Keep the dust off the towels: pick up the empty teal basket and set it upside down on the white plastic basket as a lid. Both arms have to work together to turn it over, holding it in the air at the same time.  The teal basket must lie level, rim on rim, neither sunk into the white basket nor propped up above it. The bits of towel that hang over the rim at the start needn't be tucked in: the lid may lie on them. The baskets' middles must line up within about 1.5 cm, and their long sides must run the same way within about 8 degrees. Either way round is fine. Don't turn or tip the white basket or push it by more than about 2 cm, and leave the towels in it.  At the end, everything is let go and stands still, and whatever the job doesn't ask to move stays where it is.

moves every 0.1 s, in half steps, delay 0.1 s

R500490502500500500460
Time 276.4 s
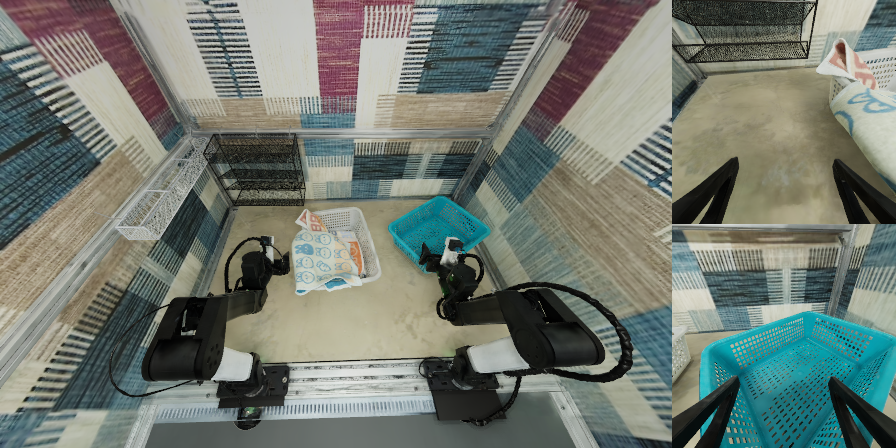C551 R595662357509512599599504490094 L444674358506544589600502492094

R500480504498500500460
R510458517488502502478
R520436533479502507500
R541448539458506517500
R561490532435508524500
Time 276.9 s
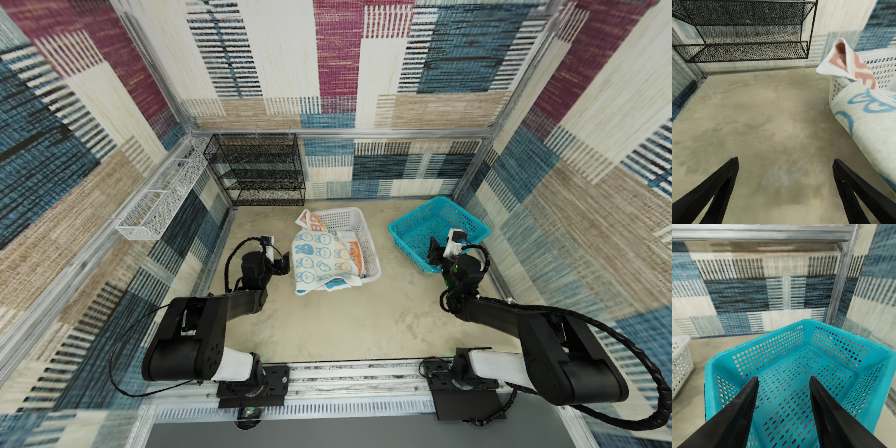C551 R597651361510512599599505490054 L444674358506544589600502492094

R567546508413508536500
R566576486406508545500
R557584463407510555500
R550582452412512562500
R540572440419516567500
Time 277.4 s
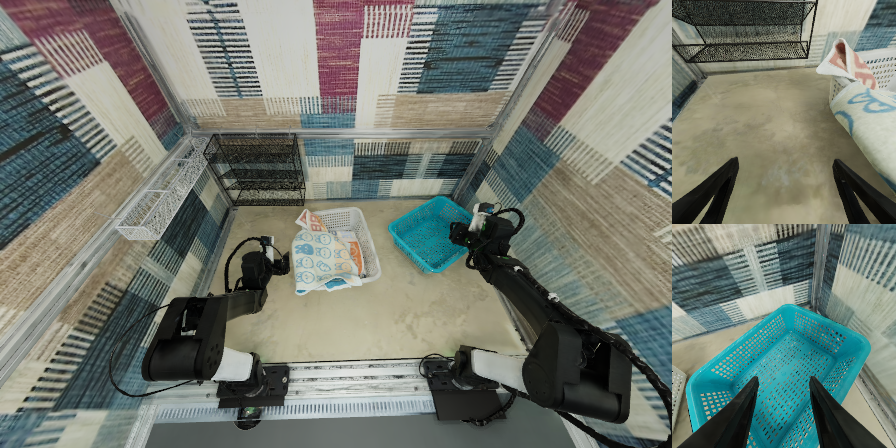C551 R614647367512551585595518475054 L444674358506544589600502492094

R532558433427520570500
R525548431435522571500
R519540432439526573500
R512538435445528574500
R505536440449530574500
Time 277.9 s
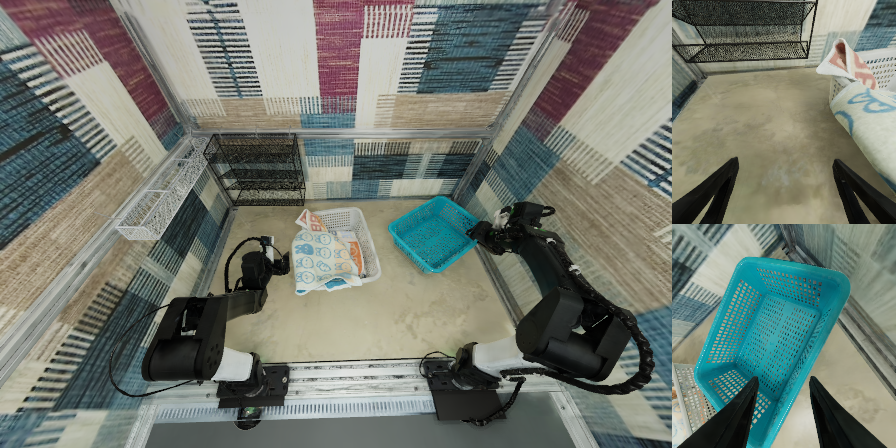C551 R626654359498581559578538450054 L444674358506544589600502492094

R496538449455528567500
R489538458462524562500
R477536471472516547500
R474532483482512534500
R475518489489506521500
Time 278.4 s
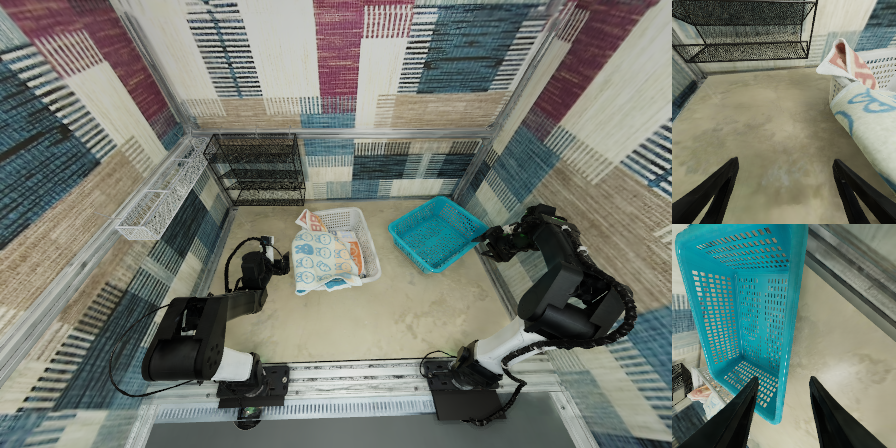C551 R630662354479588542554546430054 L444674358506544589600502492094

R481508492494504515500
R483508490493502511500
R485508490493500511500
R485508490493500509500
R487508488493500509500
